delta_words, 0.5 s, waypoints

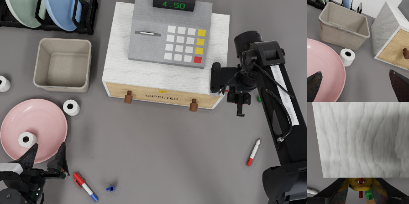R 245 803 257, 0 100 0, 13 0 99, 28. L -260 781 98, 19 35 92, 92 -40 -4, 86. Camera 907, 2 96 28, 100 -2 0

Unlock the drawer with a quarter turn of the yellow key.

R right 9 up 7 near 3 tipaway 0 close 28 L right 0
